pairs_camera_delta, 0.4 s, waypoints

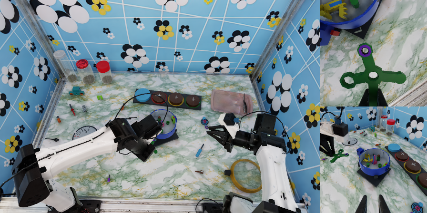R 194 93 748, -83 -19 52, 48 -72 50, 15. L -59 176 779, 18 40 90, 76 52 -39, 11. Camera 884, 1 -56 -83

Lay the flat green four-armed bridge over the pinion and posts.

R: position x=+0 y=+0 z=-1 rotation rx=-0.3 ry=+0.0 rz=+0.0 grip=-1 | L: position x=+40 y=-109 z=+18 rotation rx=+1.7 ry=+13.3 rz=+26.1 grip=-11
